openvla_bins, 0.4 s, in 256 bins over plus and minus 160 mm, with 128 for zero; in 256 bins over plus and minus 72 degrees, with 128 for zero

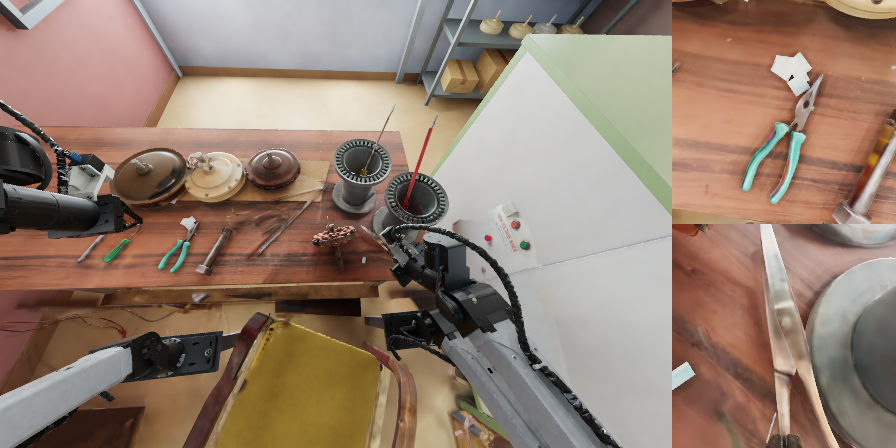R 154 81 557, -34 -21 92, 76 -63 14, 4. L -442 -5 427, -10 11 99, 98 -15 12, 29. Camera 588, 5 -42 -91

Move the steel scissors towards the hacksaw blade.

127 128 128 128 128 128 0 128 128 128 128 128 128 81
